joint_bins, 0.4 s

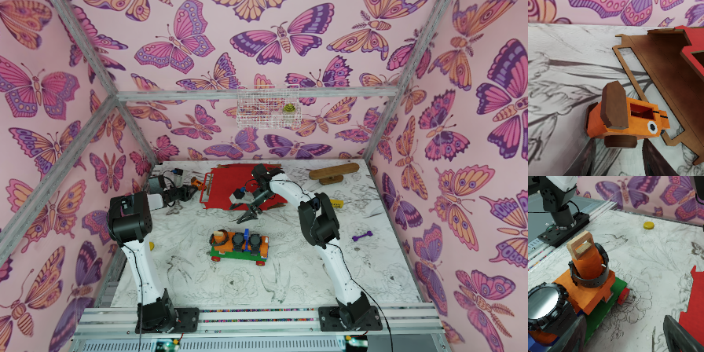R joints 31 139 119 -61 -65 -81, 337 87 130, -43 80 -42, 88 47 -1, 69. L joints 14 132 78 10 42 13, 543 323 27, 68 -52 -51, -43 -85 29, 43. Camera -107 -27 906, 63 0 -77, -1 -100 -1

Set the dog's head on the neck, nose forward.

128 128 126 128 128 127 193 127 128 128 128 128 128 77
